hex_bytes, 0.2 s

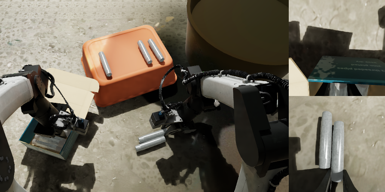R 80 698 289, -53 82 -21, -37 1 93, 19. L -242 681 275, 20 98 -6, -24 -2 -97, 28. Camera 720, 1 86 51, 100 -1 0

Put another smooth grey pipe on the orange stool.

800800800800800800FFF7FF8008017FF7FF800B69
